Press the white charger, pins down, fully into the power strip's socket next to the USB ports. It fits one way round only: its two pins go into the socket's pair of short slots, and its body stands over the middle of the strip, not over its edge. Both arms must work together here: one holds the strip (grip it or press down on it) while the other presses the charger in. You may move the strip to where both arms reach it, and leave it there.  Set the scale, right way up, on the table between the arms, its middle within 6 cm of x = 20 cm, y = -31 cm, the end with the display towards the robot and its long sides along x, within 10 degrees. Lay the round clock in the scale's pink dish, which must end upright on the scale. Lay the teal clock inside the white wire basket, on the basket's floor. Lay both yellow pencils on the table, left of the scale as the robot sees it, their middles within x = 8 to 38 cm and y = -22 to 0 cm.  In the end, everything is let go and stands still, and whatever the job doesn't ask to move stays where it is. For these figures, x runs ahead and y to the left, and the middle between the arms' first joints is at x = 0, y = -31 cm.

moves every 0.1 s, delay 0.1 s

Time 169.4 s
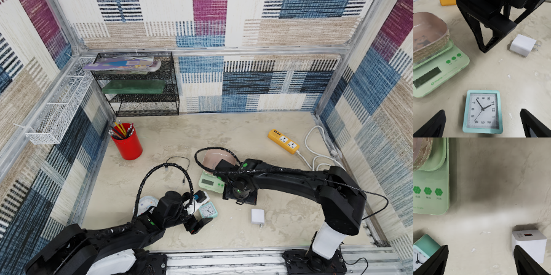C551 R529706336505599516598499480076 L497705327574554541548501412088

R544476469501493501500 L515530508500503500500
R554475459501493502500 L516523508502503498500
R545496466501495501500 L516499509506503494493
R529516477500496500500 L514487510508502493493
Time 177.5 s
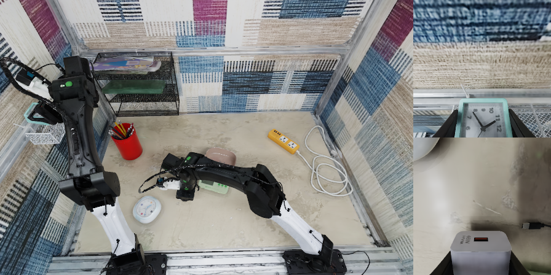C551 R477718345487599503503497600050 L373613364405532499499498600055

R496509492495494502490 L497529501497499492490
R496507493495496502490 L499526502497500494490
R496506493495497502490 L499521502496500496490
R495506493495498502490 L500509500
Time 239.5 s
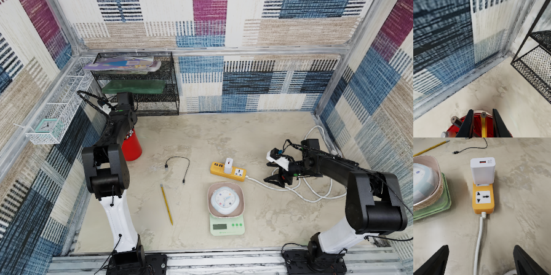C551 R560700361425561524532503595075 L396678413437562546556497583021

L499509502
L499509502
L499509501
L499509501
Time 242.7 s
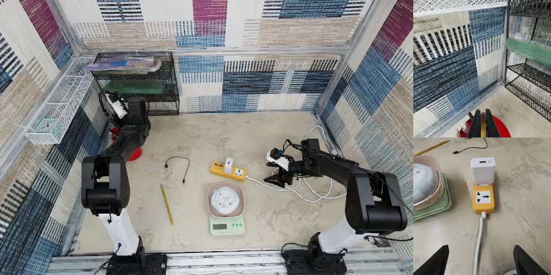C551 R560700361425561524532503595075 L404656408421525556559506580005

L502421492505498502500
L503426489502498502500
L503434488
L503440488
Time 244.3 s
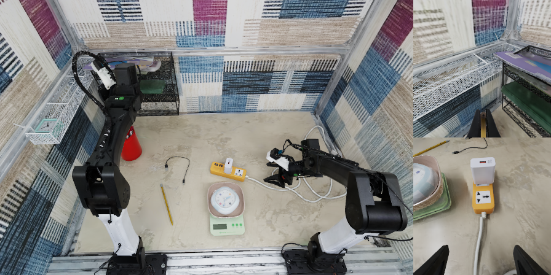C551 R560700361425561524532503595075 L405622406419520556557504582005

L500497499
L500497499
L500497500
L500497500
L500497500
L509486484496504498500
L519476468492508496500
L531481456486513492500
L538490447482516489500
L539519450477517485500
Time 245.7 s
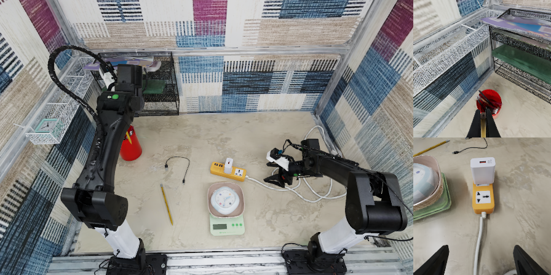C551 R560700361425561524532503595075 L421627389439550561576513564005

L543590470468517479500
L543587470470515478500
L544583472472514478500
L545585473471511477500
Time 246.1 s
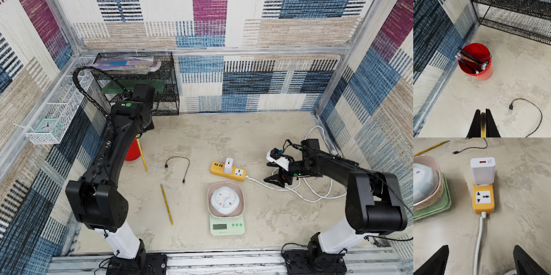C551 R560700361425561524532503595075 L433655383459578547587517547005

L545588474469508476500
L545592475467505476500
L545596472464503476500
L544592470465500477500
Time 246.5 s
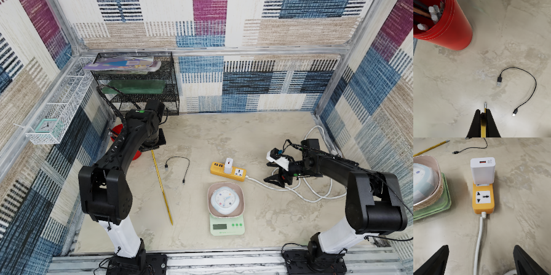C551 R560700361425561524532503595075 L446685378483596521593509535005

L543587470466498478500
L534574473473498483500
L526564477480498487500
L516549481487498491500
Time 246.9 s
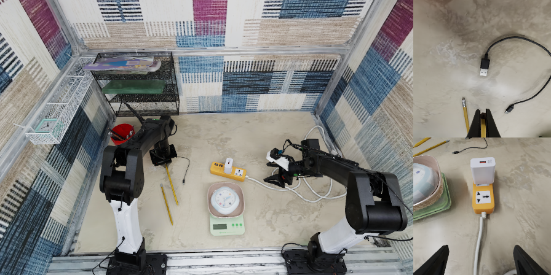C551 R560700361425561524532503595075 L455710373498600494594504535005

L510539486492499494500
L507525488495499496500
L505516488495499497500
L503509487495499497500
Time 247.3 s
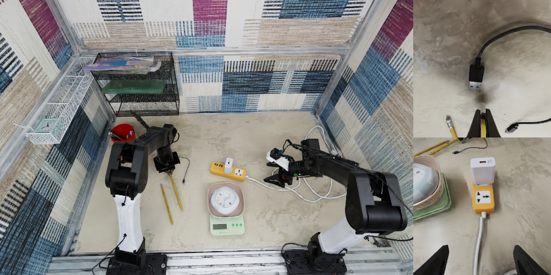C551 R560700361425561524532503595075 L457718373501600492593502536005

L503507486494500498500
L502507484493500498514
L502507483493500499507
L501506484493500499510
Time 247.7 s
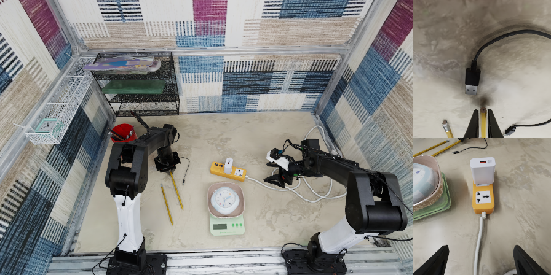C551 R560700361425561524532503595075 L457719373502600492593501536016

L500504487494500499505
L500502492496500500507
L500501495
L499501498
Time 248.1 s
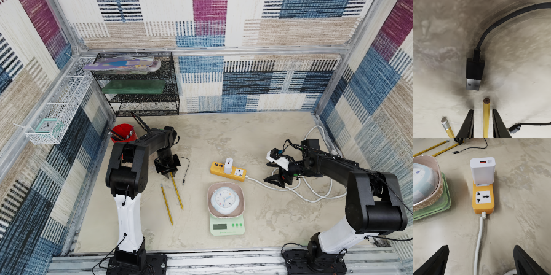C551 R560700361425561524532503595075 L457720370503599488593502536021

L500500499
hold
hold
L500479501
L500458501
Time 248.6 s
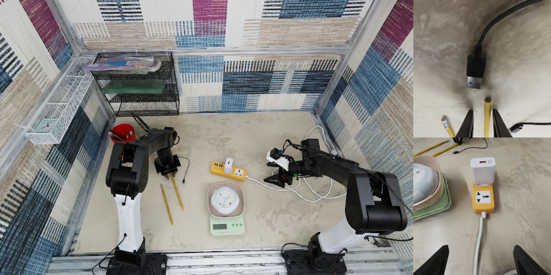C551 R560700361425561524532503595075 L457720369503599486593503536022

L500440503
L500429505503500499500
L500443501503500499500
L499461497
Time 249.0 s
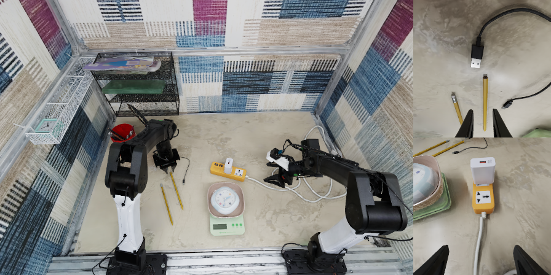C551 R560700361425561524532503595075 L458708371502599485593503536022

L498478495
L499485498
L500486502504500499500
L500486505505500499500
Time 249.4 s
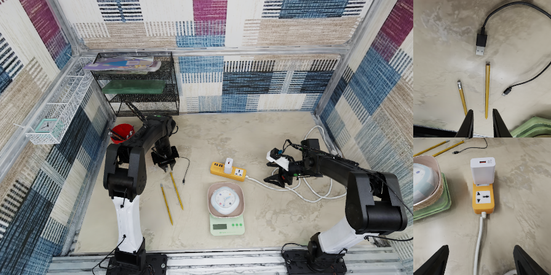C551 R560700361425561524532503595075 L457704369502598483593504536022

L500486505505500499500
L500488505504500499500
L500492504503500500500
L500497502
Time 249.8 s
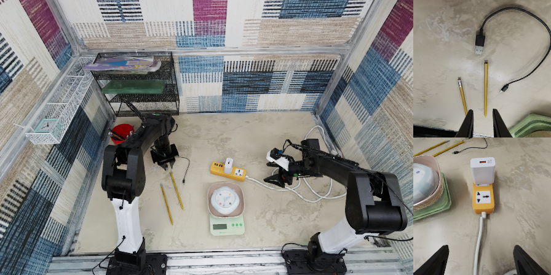C551 R560700361425561524532503595075 L457701370503599486593502536022

hold
hold
hold
hold
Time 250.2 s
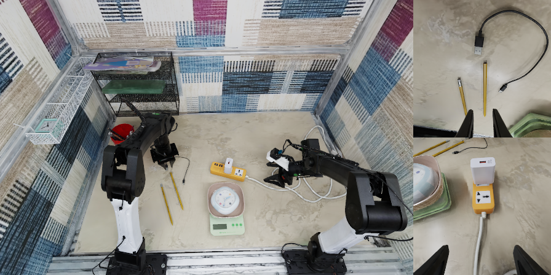C551 R560700361425561524532503595075 L458700370503599487593502536022

hold
hold
hold
hold
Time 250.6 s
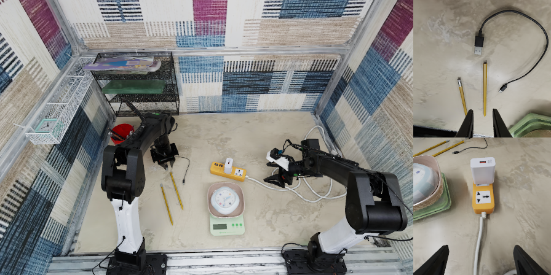C551 R560700361425561524532503595075 L458700370503599487593502536022

hold
hold
hold
hold
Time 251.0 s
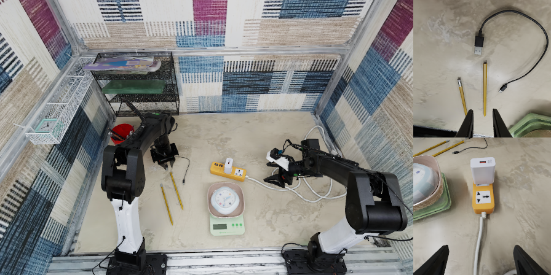C551 R560700361425561524532503595075 L458700370503599487593502536022

done
